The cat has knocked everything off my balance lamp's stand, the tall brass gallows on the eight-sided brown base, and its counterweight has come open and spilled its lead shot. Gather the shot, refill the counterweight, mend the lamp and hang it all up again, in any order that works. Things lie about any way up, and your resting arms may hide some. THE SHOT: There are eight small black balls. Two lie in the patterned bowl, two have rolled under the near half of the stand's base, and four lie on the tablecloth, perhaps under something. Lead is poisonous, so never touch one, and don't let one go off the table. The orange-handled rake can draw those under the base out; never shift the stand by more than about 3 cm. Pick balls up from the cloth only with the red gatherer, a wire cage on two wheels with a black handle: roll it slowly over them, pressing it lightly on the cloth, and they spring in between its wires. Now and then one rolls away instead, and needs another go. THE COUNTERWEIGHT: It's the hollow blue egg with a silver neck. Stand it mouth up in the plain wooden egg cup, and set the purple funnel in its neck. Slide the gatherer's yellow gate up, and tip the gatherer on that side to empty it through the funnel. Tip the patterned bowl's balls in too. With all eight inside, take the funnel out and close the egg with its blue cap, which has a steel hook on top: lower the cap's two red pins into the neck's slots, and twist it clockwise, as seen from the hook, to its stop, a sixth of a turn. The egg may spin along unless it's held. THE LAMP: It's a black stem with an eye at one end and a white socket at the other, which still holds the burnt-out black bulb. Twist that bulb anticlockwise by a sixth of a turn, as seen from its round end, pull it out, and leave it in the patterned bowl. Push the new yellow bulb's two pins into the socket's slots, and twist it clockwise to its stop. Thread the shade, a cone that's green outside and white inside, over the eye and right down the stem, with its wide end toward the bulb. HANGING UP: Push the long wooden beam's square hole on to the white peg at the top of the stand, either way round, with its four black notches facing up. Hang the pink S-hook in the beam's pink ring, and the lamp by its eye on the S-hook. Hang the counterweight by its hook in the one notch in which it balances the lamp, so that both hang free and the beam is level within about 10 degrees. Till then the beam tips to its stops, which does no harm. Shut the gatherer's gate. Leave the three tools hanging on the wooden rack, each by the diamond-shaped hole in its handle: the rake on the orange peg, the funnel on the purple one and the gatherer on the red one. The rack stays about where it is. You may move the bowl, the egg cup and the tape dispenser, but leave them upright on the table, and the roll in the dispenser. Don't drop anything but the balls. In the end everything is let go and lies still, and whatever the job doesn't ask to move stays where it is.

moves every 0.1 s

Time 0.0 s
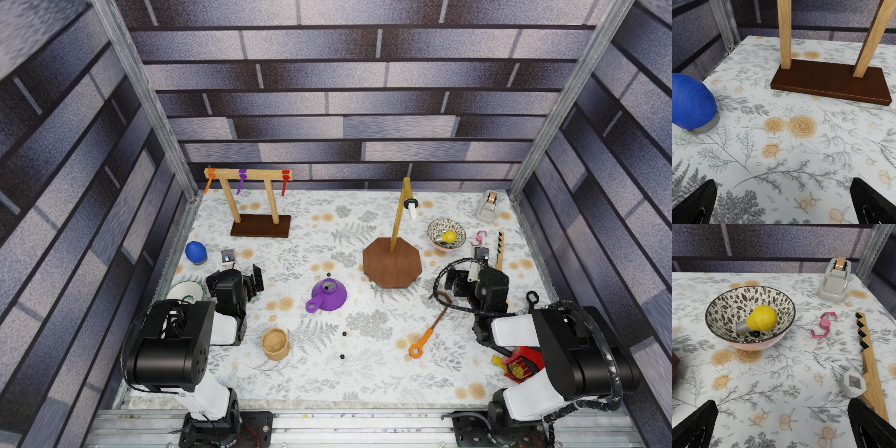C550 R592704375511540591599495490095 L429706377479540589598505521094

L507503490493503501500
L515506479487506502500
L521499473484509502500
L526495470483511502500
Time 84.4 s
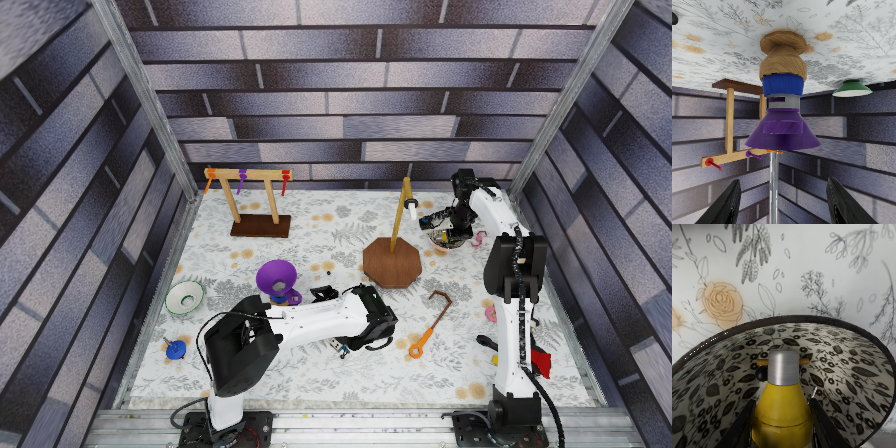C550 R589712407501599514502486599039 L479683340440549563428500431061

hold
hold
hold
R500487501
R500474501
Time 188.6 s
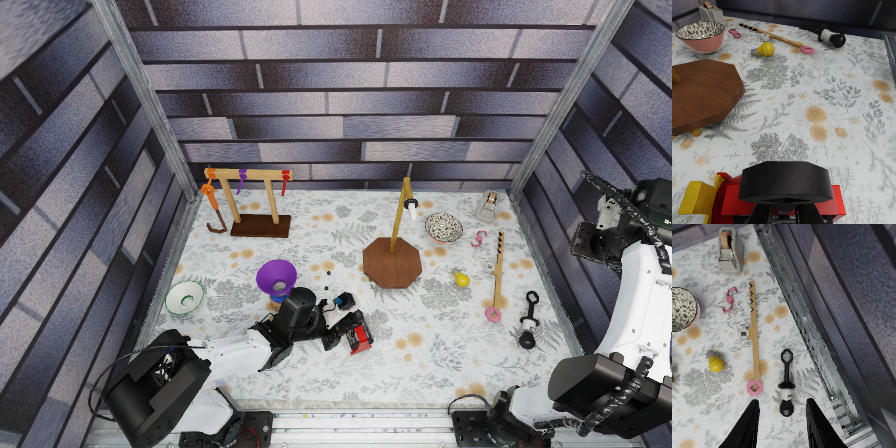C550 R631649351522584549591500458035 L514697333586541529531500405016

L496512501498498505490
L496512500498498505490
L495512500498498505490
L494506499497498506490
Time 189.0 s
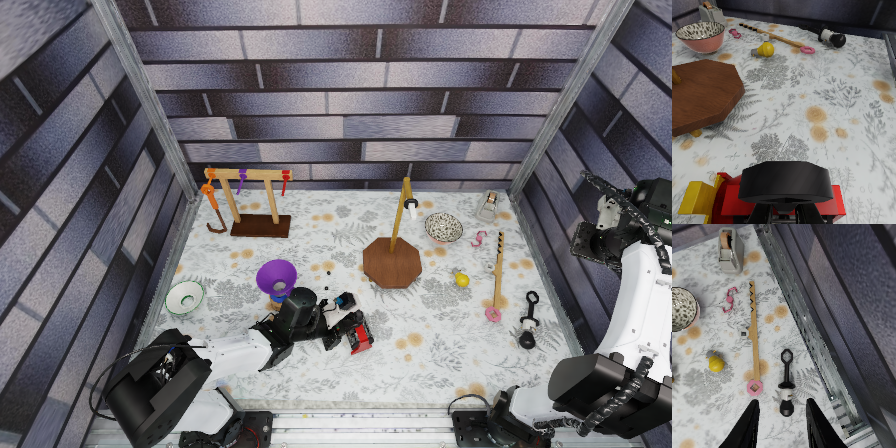C550 R631649351522584549591500458035 L514697333586542529531500405016

L493500498496498506490
L493490497496498506490
L494480497497499504490
L497470506498490502490
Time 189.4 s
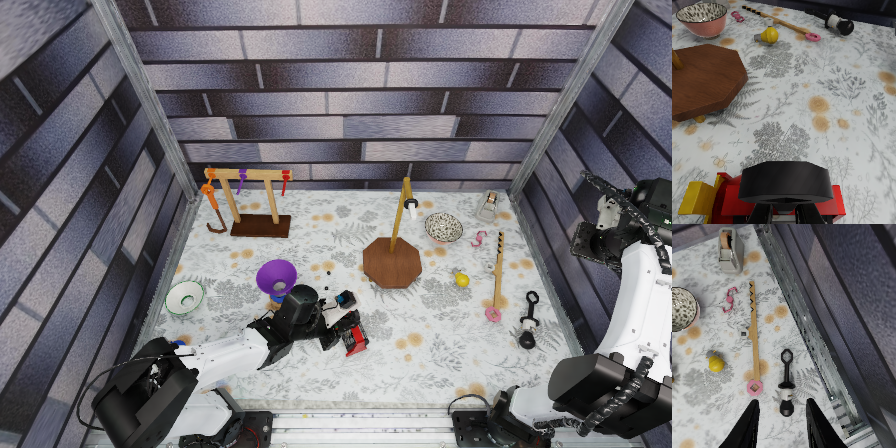C550 R631649351522584549591500458035 L512697333581550530535499406016

L500461516500482500490
L505450529502471498490
L506443540503462496490
L504440548504457494490
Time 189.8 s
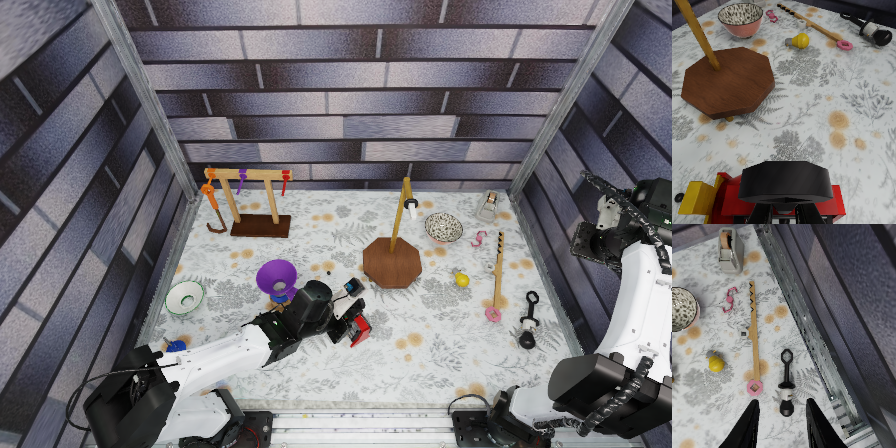C550 R631649351522584549591500458035 L514687338570554547555502417016

L500441553505454492490
L493454557504453492490
L488462557504452492490
L482473556504452492490
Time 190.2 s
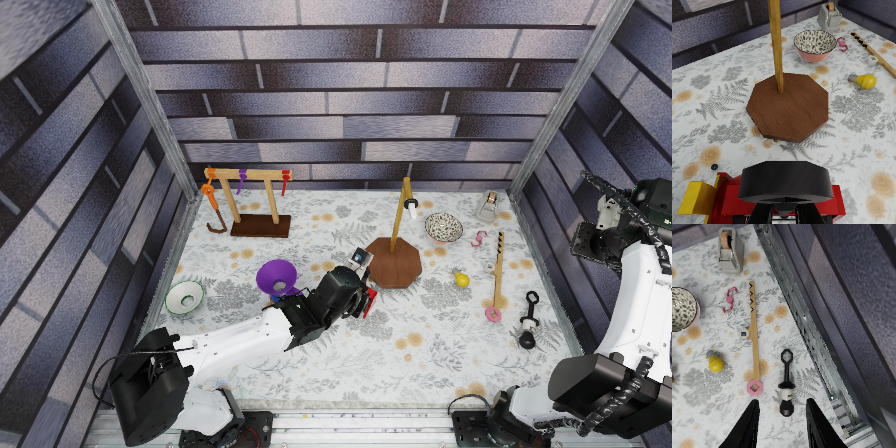C550 R631649351522584549591500458035 L515678354544552573584504446016

L477480554505452492490
L469491548505452492490
L463500544505452493490
L455509533506454493490
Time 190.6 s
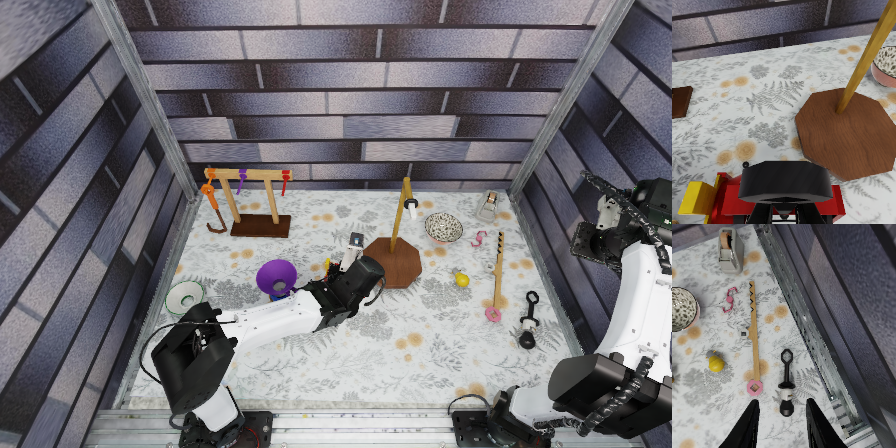C550 R631649351522584549591500458035 L509683366510552585599506485016

L448514526507455494490
L448512513507461494490
L452507506508466494490
L464498502509475494490
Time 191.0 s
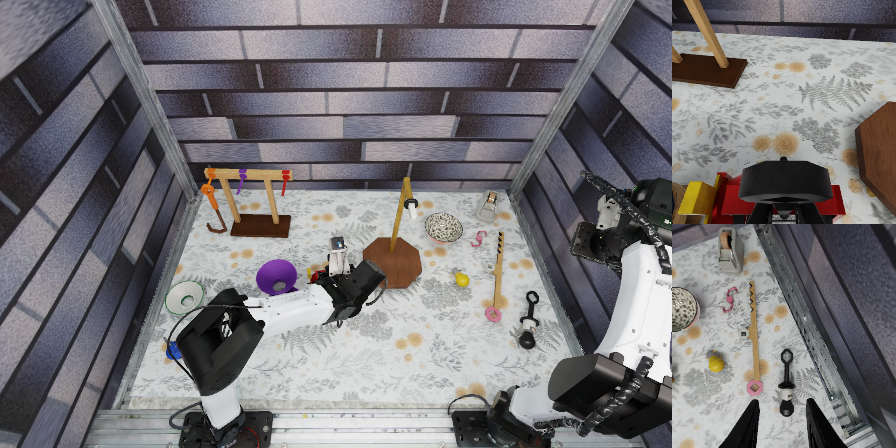C550 R631649351522584549591500458035 L497692369481551584598506518016

L472494502509481495490
L480493503507487496490
L484494502505490498490
L487494502504493499490
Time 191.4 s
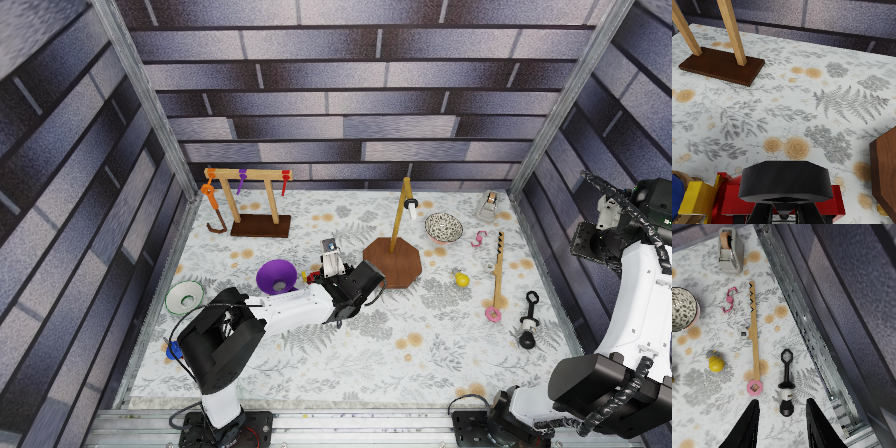C550 R631649351522584549591500458035 L493692369475550583596502527016

L489494502504494500490
L490493503504494500490
L490493503504495500490
L491493503504496500490
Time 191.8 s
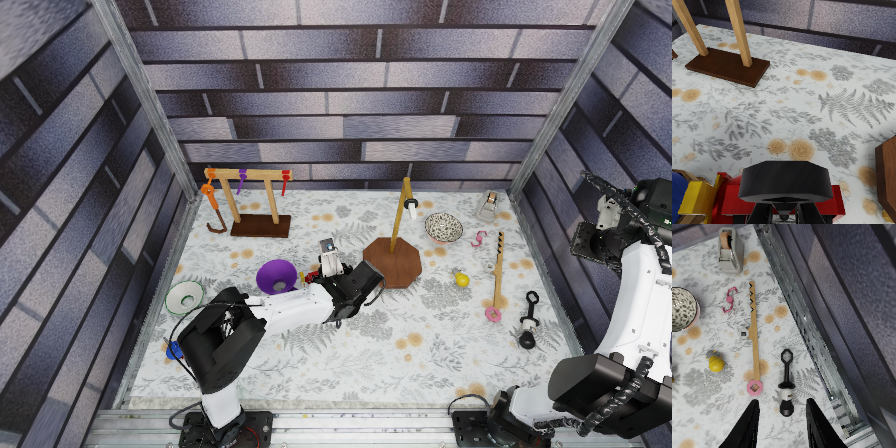C550 R631649351522584549591500458035 L492691370473548583595502530016

L495494502503497500490
L498496501
L500497500
L501498500
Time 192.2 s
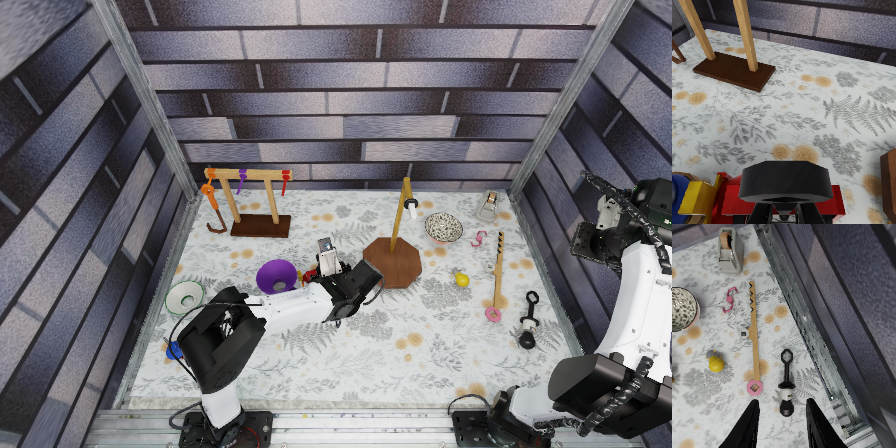C550 R631649351522584549591500458035 L490690370470546583594501533016

L501498500
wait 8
L503505499501500499490
L505511498503500498490
L504514498
L502517498501500500490
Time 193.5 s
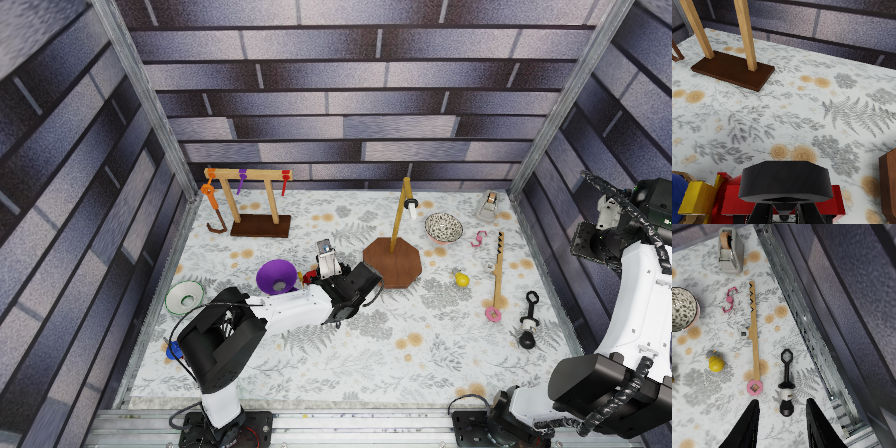C550 R631649351522584549591500458035 L490692370471545584594499533016

L502516499
L502517499
L502518499
L501518499
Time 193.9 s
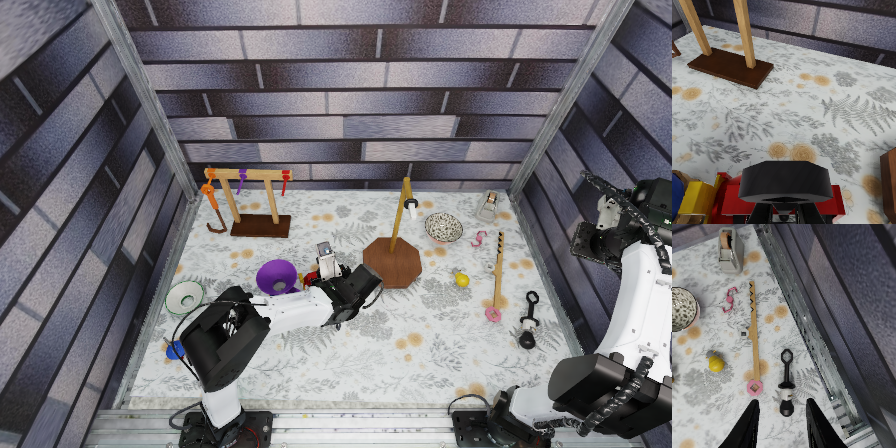C550 R631649351522584549591500458035 L491694370471545585594498533016

L501518499
L501518498
L501520498
L500521497
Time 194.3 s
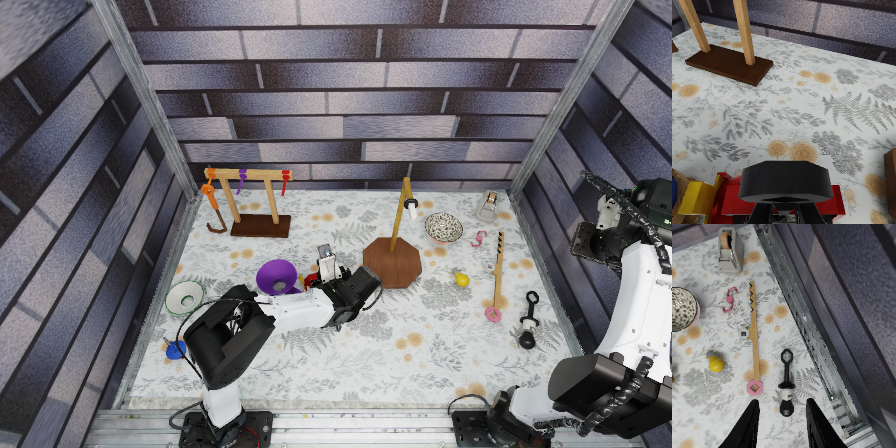C550 R631649351522584549591500458035 L491696370471545585594498533016

L500517498
L500514498
L501514497
L501514497
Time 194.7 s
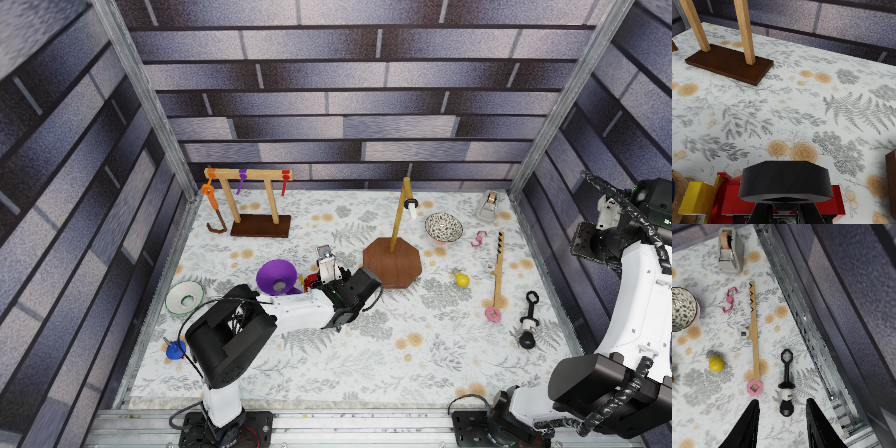C550 R631649351522584549591500458035 L491697370471544585594497534016

L501514494498500503490
L501515490497500503490
L501515488496501502490
L501515487495501501490
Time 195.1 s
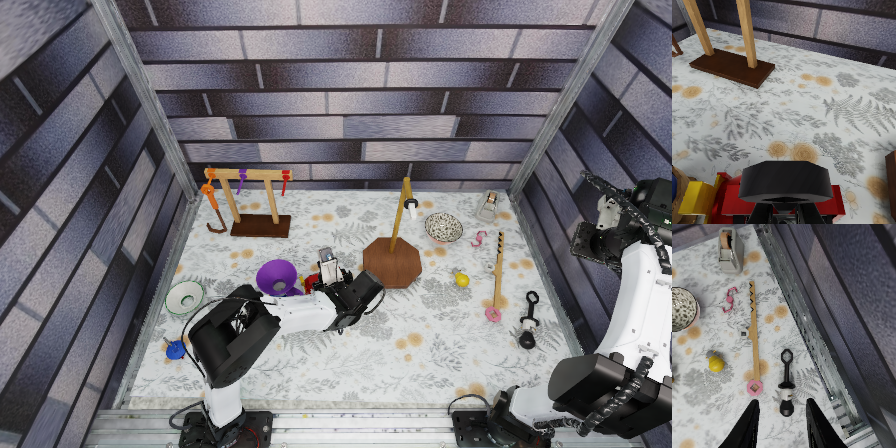C550 R631649351522584549591500458035 L491696369469541586594498534016

L502516486494502501490
L502516485494502501490
L502516485493502501490
L501516485493502501490
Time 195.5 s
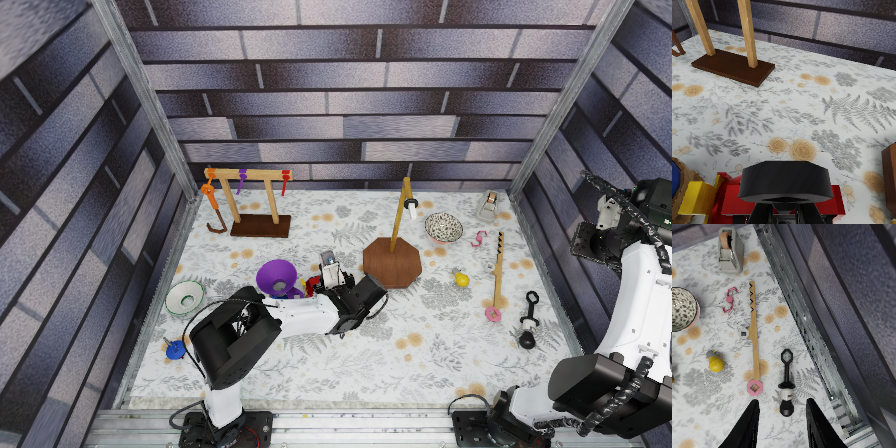C550 R631649351522584549591500458035 L492696367469540586594498535016

L500516488493502501490
L499516490493502501490
L499516491492502501490
L499516491492502501490
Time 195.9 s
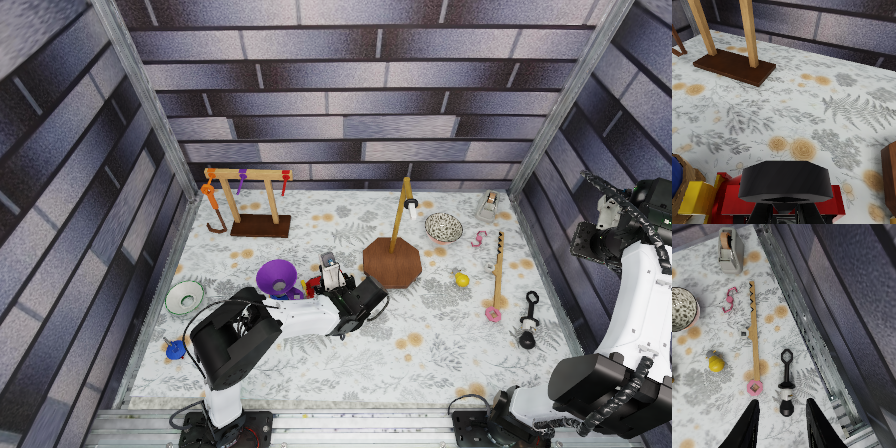C550 R631649351522584549591500458035 L492696367469539586594497535016

L499516491492502501490
L500516492492502501490
L500515493492503501490
L500515493492503501490
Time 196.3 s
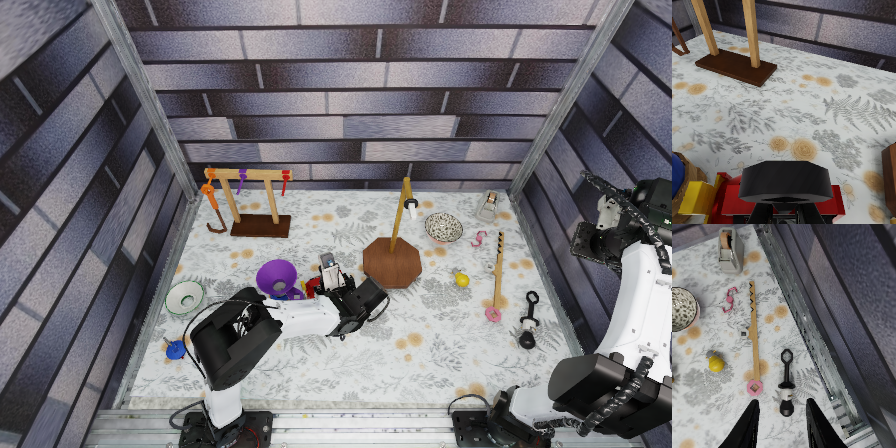C550 R631649351522584549591500458035 L492696366468539586593497536016

L500515493492503501490
L500507493492503502490
L500500493492503502490
L500492493492503502490
L500483495493502502490
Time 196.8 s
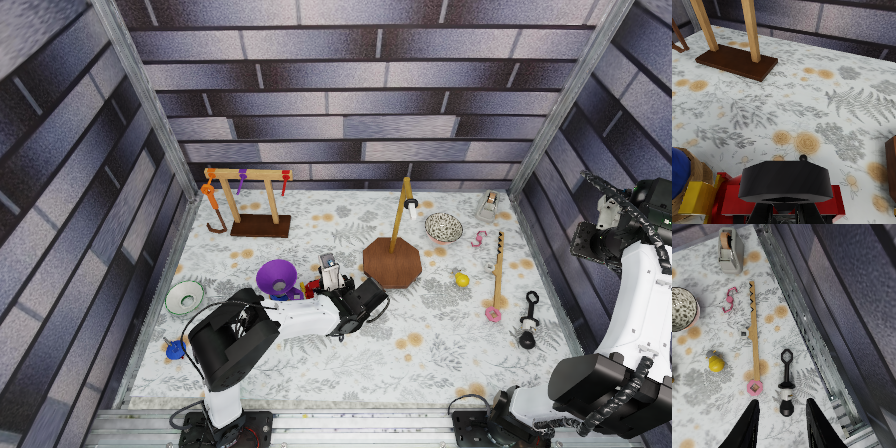C550 R631649351522584549591500458035 L492697365469543584594500535016

L500478501495500501490
L500474506497498502490
L504469519500493500490
L507467530501488499490
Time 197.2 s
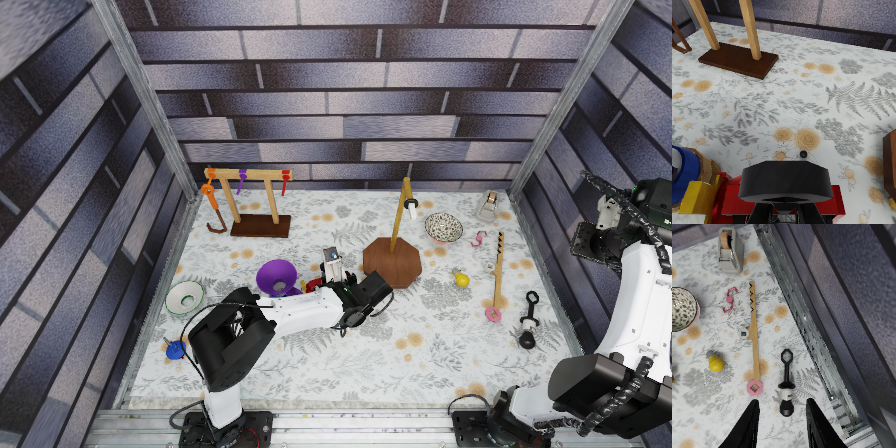C550 R631649351522584549591500458035 L494692366467548581593504536016

L507469535502484500490
L500474533501481501490
L490479527502480502490
L485481524504478502490
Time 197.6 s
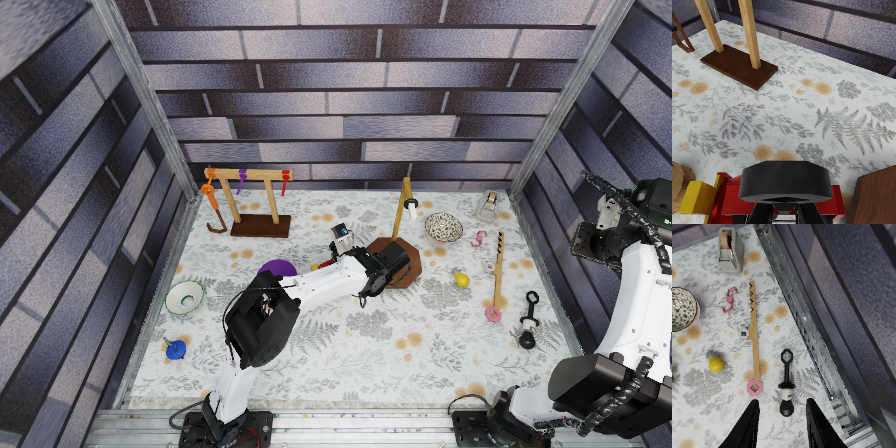C550 R631649351522584549591500458035 L499687377456550575586499551016

L480489516505482503490
L479495510505486505490
L480502504504491506490
L485505505504495506490
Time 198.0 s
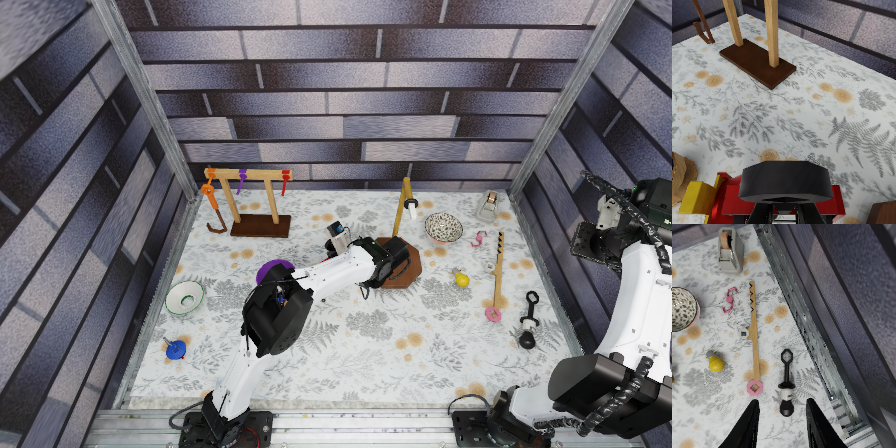C550 R631649351522584549591500458035 L496691379447551568579500562016

L490499507505497505490
L491494507505498505490
L492491508505498505490
L492490508505499505490
